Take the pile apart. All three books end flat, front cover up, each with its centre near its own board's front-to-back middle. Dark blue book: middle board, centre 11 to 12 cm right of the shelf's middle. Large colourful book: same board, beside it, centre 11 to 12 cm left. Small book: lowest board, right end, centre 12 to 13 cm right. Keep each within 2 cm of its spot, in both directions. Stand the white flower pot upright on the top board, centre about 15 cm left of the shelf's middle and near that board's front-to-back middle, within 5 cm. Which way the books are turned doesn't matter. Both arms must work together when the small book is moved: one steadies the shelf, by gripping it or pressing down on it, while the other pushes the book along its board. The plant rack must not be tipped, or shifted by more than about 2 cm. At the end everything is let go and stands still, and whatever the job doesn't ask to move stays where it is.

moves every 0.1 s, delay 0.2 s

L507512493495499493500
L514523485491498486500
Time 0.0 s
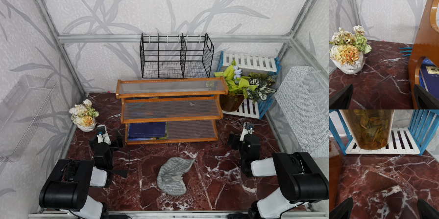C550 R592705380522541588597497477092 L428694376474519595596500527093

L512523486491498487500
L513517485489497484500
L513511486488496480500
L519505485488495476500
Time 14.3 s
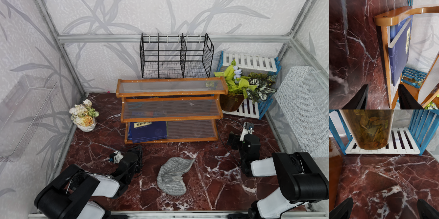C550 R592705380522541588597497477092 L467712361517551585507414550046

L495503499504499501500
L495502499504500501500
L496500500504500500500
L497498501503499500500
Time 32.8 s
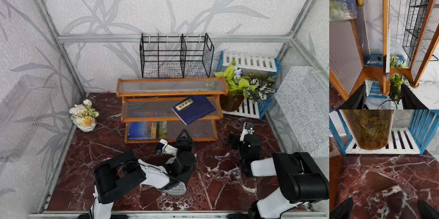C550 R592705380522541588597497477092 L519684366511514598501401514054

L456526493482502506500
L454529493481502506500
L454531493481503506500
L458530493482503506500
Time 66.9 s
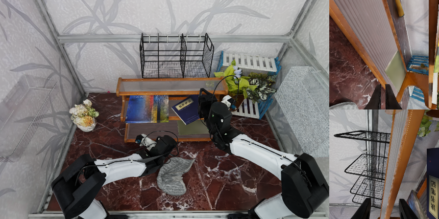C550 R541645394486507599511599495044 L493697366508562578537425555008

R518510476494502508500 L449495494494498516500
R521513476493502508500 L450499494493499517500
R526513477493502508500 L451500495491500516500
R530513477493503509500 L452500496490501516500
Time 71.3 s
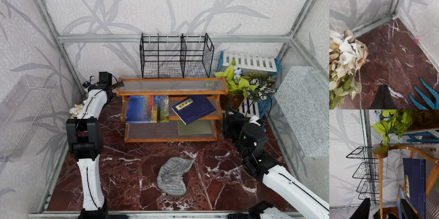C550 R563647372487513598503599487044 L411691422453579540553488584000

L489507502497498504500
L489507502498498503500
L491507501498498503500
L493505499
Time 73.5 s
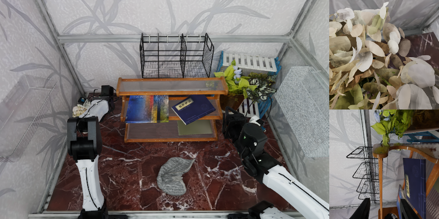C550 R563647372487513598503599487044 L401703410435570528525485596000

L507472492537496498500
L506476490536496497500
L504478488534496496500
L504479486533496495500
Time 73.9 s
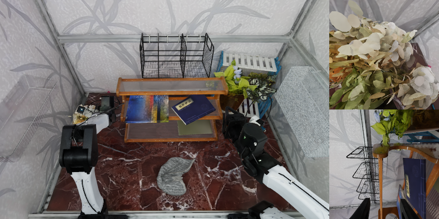C550 R563647372487513598503599487044 L404700402433558546522457588000

L501481483527497496500
L499483480522498496500
L503482477517497497500
L509481475513497497500
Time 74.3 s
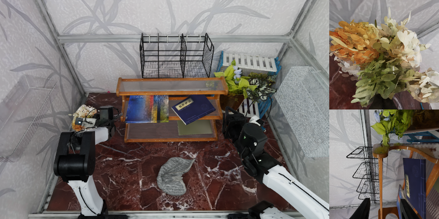C550 R563647372487513598503599487044 L404701396433551553518442579000

L516475480516494496514
L522472484520492496508
L522474494524490494512
L517477500527489493505
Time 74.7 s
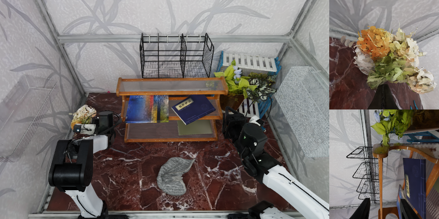C550 R563647372487513598503599487044 L407697389431546556513431571010

L510479504529488492516
L509481506530488492512
L507486505530489492523
L506487504530491492517
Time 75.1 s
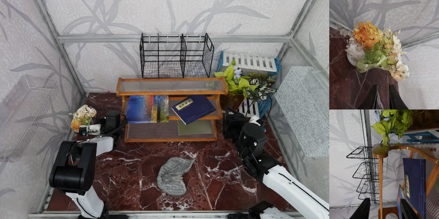C550 R563647372487513598503599487044 L412692390428537559504418557022

L504488503529492492524
L504493500526493492516
L506498499524494493522
L506501499522495493514
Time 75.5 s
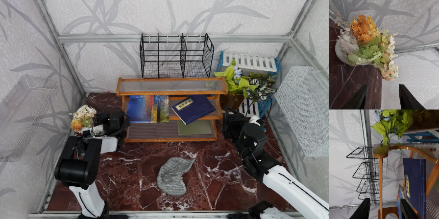C550 R563647372487513598503599487044 L413690392424526560494406533057

L505500498517497495507
L504497497512499496500
L503496497508500497500
L504497497505501498500
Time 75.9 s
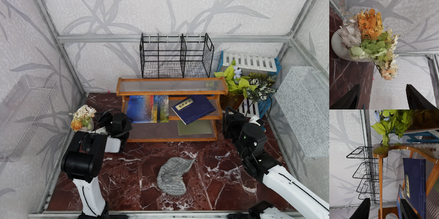C550 R563647372487513598503599487044 L414691392422520559489402518070

L504499497504502498500
L504500497503502499500
L504500498
L503498499
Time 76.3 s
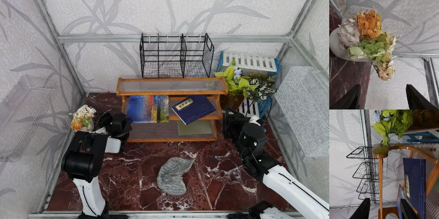C550 R563647372487513598503599487044 L414690392422519559488402515070

L502498500
hold
hold
L500498501
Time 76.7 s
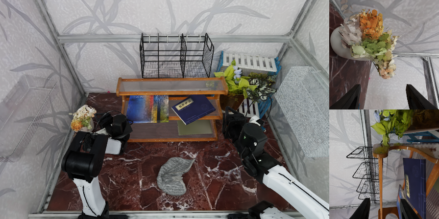C550 R563647372487513598503599487044 L415691391422518560487402514070

L500498501
hold
hold
hold
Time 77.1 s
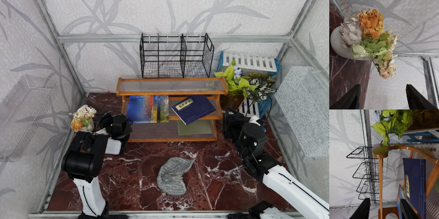C550 R563647372487513598503599487044 L415691392423518561487402514070

hold
hold
hold
hold
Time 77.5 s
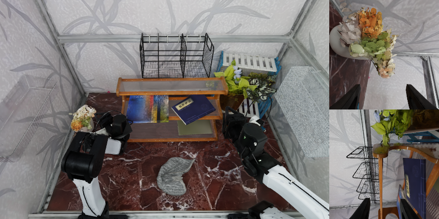C550 R563647372487513598503599487044 L415690392423518561487402513070

L493498510501502502500
L486495520503504503500
L478497526503504504500
L474501529502503504500
L478504527501503504500
L481504525501503503500
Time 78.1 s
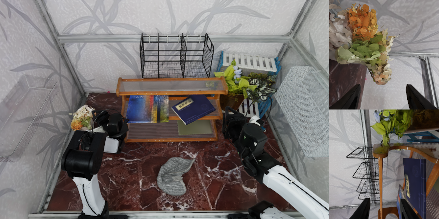C550 R563647372487513598503599487044 L409689396423515562490401511070

L484504521
L485504519501501501500
L491505513500500501493
L496507508500500501493
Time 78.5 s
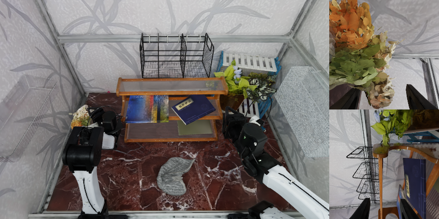C550 R563647372487513598503599487044 L403690401424513563491401510070

L499509505500500501485
L499509504499500500489
L499508504499500500460
L499507504499500500460
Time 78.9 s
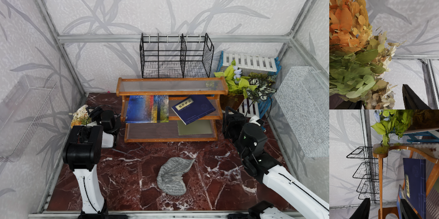C550 R563647372487513598503599487044 L402690403424512563492401509056

L499507504499500500462
L499507504499500500462
L499507504499500500462
L500499503497501500490
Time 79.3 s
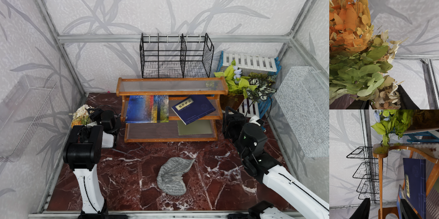C550 R563647372487513598503599487044 L402690403424512563492401509039

L502492501494502500490
L509479498493506501490
L516466496493509502490
L524452493495512503490
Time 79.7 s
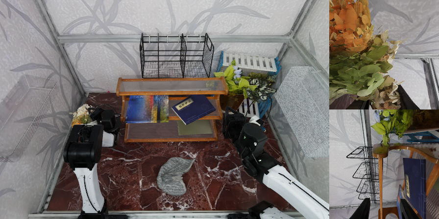C550 R563647372487513598503599487044 L402690404425514564492401513039

L529443491496515504490
L535441489496517505490
L537442488495518505490
L537443488495517506490
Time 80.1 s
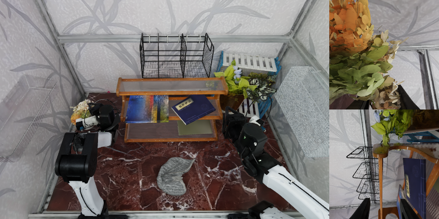C550 R563647372487513598503599487044 L407677403431515571495402517039

L537444488495517506490
L537440491497515507490
L537433492499514507490
L537428493501513507490
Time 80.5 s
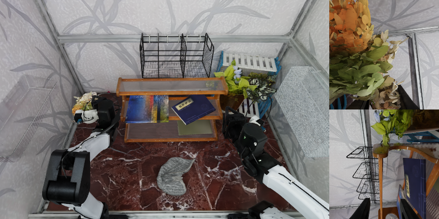C550 R563647372487513598503599487044 L418662400444516581502402521039

L536428493502512507490
L536429494503510507490
L536430494503509508490
L538432495503509507490
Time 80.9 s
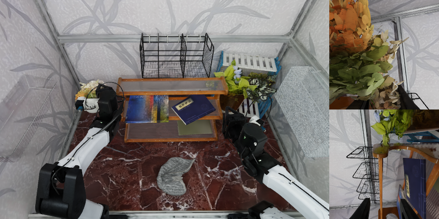C550 R563647372487513598503599487044 L430643400454514588510403520039

L537432494504508506490
L541438496503509504490
L544447498502510502490
L544463499500510499490
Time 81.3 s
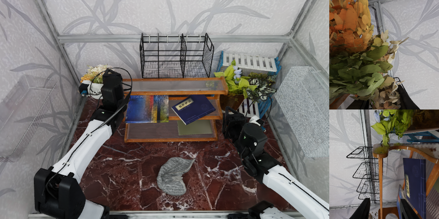C550 R563647372487513598503599487044 L443623401464508593516402515039

L543473498499510496490
L540478497499510494490
L540481497499510491490
L542483497499511489490
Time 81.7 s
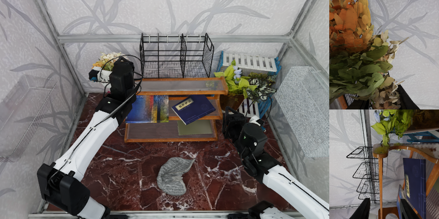C550 R563647372487513598503599487044 L459612403476509597516402513039

L541485496500511488490
L538488496501511489490
L532489496501509491490
L526487496503507492490
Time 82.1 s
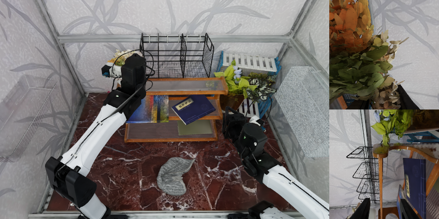C550 R563647372487513598503599487044 L471610404487513598510402515039

L518484496504505493490
L510488494504503494490
L503489494504502495490
L501491493505501496490
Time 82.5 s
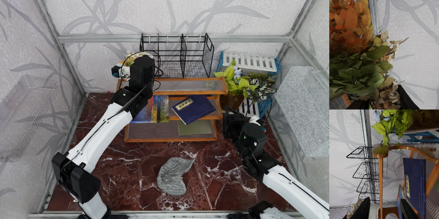C550 R563647372487513598503599487044 L480612405495516598506402517039

L501494493505501497490
L500494493505500497490
L499487491506500497490
L498486490506500497490
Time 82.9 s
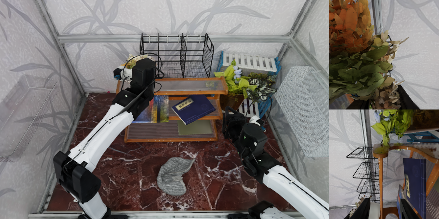C550 R563647372487513598503599487044 L480616406495518598506402519039

L499486490506501497490
L499486490505501497490
L499486490504501497490
L498486490504500498490
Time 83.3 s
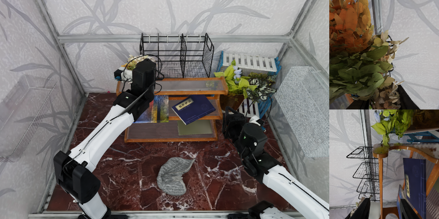C550 R563647372487513598503599487044 L480617406495517599505402517039

L498486490504500498490
L498486490504500498490
L499486491504501498490
L499486493504501498490
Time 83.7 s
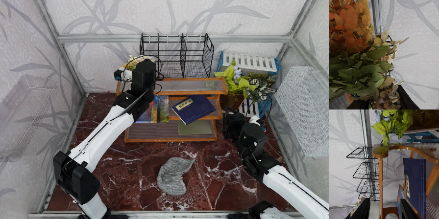C550 R563647372487513598503599487044 L480617405496516599505402517039

L498487496504500498490
L499490498503500498490
L500495500
hold
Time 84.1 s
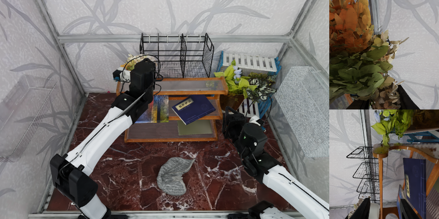C550 R563647372487513598503599487044 L480614403496514599504401514039

hold
hold
hold
hold
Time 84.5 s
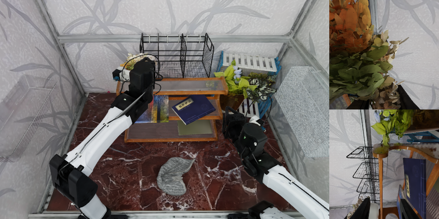C550 R563647372487513598503599487044 L480613403496513599503401513039

L500501499502500501490
L499502498504500502490
L499508497504500504490
L498510496503500505490
L498508497502500504490
L498506497502500502490
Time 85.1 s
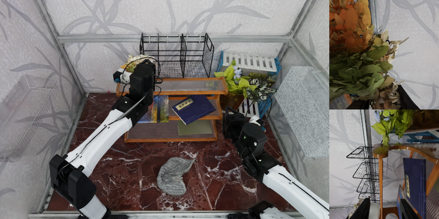C550 R563647372487513598503599487044 L480616403497511599505401511039

L498503498
L498505498
L499508499
L499509499499499502490
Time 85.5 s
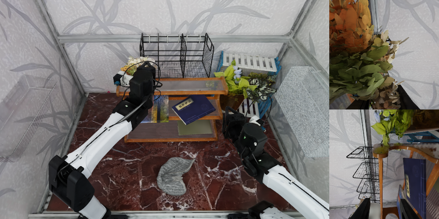C550 R563647372487513598503599487044 L480618402497509600506401509039

L499509500498499503490
L499509500497499503514
L499509500497499503512
L499509500497499503511
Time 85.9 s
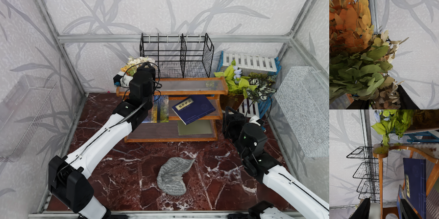C550 R563647372487513598503599487044 L480618402497508600505400508039

L499509500497499503500
L499509500497499503500
L499509501497500503500
L499508501497500502516
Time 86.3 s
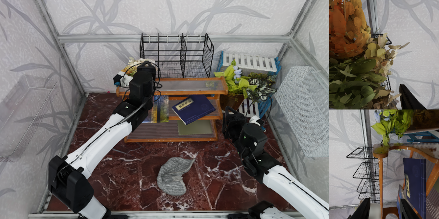C550 R563647372487513598503599487044 L480618402497508600506400508050

L499505500497500502516
L499501500498500501521
L499496500499500500512
L500496501499500500507
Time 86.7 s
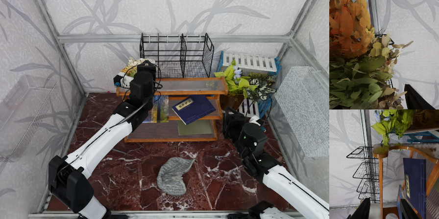C550 R563647372487513598503599487044 L480619402496509600508401510068

L500499503
L500499503
L501499503
L500499503
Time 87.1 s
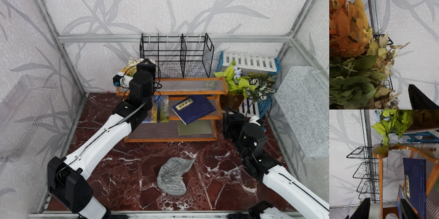C550 R563647372487513598503599487044 L480618401496510599508401510077

L501499503
L501499503
L501499503
L501501503
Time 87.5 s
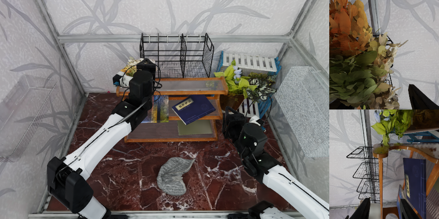C550 R563647372487513598503599487044 L480618401496510599508401510077

L501503503
L501502502
hold
hold
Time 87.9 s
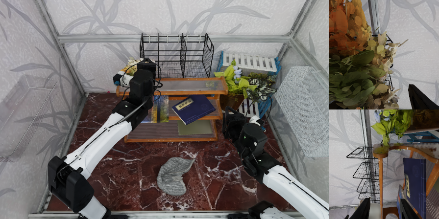C550 R563647372487513598503599487044 L480618402496511599508401511077

L502499494
L503499488501498500500
L505499483
L506499478
L503498474
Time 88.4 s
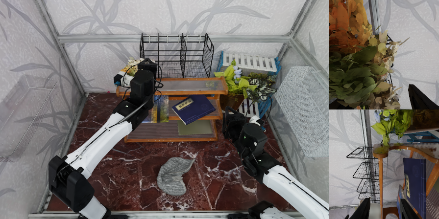C550 R563647372487513598503599487044 L482619401496511599508401511077

L499496471501497499500
L497495466501497499500
L497497464
L496500467
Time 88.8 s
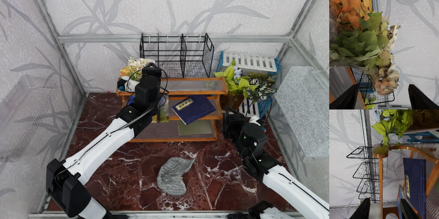C550 R563647372487513598503599487044 L485618393496510599508401510077

L495502472500498500500
L494503478
L494505481
L495504484
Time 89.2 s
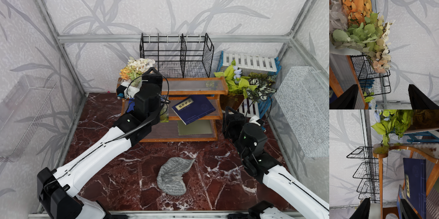C550 R563647372487513598503599487044 L486617385497509600507401509077

L496504485499499501500
L496504486
L496504486
L496505486
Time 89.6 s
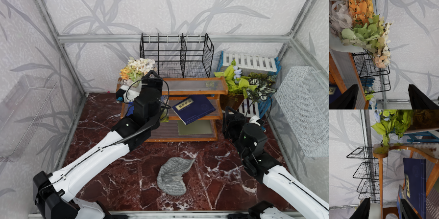C550 R563647372487513598503599487044 L486617381496509600507401509077

L495505488
L495505491
L495505494
L495505495
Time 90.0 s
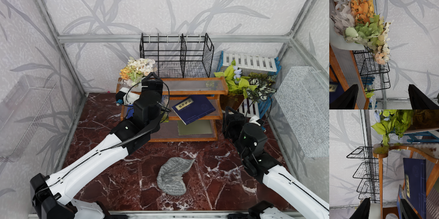C550 R563647372487513598503599487044 L486616379496509600507401509077

L496505495
L496505495
L497504496
L498502497
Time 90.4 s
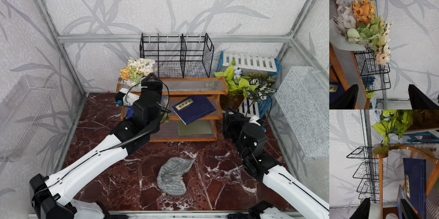C550 R563647372487513598503599487044 L486617378496509599508401510077

hold
hold
hold
hold
